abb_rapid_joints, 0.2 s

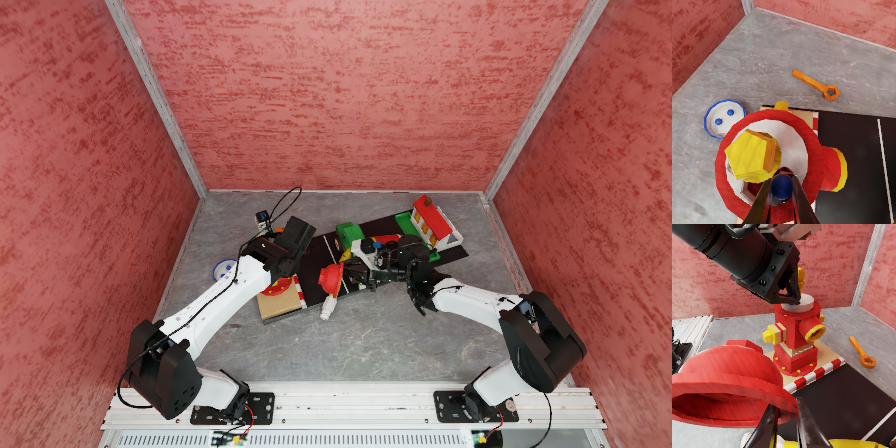R joints 33 90 46 30 -46 -10, 290 29 201, 18 97 -18, 98 -18 0, 13. L joints -32 82 71 -51 -40 -49, 338 222 207, 65 36 -67, 47 -88 -2, 15. Camera -119 58 886, 63 -1 -78, -1 -100 1
T_ROB_R: MoveAbsJ [33.1,90.2,46.1,29.8,-45.7,-10.0], vmax, fine, tool0;
T_ROB_R: g_MoveTo 12.8;
T_ROB_L: MoveAbsJ [-31.5,81.7,70.9,-50.9,-40.5,-48.7], vmax, fine, tool0;
T_ROB_L: g_MoveTo 14.5;

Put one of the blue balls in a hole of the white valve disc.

T_ROB_R: g_MoveTo 0.0;
T_ROB_L: MoveAbsJ [-31.3,80.8,70.7,-49.8,-40.3,-48.5], vmax, fine, tool0;
T_ROB_L: g_MoveTo 9.3;
